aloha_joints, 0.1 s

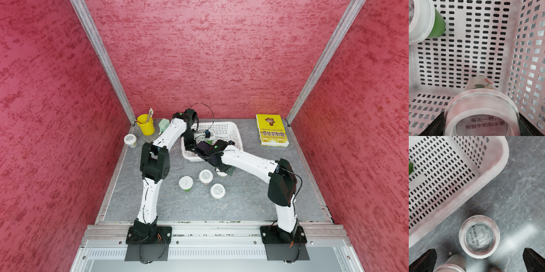R joints 53 115 101 -75 30 88, 301 -43 140, 40 -29 -87, -58 -82 1, 93. L joints -20 129 119 -71 9 61, 436 118 108, 9 -19 -98, -99 -14 -6, 71. Camera -121 63 891, 63 -1 -78, 0 -100 1
[-0.352, 2.243, 2.081, -1.247, 0.153, 1.066, 0.76, 0.928, 2.010, 1.771, -1.312, 0.520, 1.538, 1.00]

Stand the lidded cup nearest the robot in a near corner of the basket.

[-0.340, 2.303, 2.109, -1.270, 0.154, 1.069, 0.72, 0.918, 2.019, 1.618, -1.149, 0.519, 1.531, 1.00]
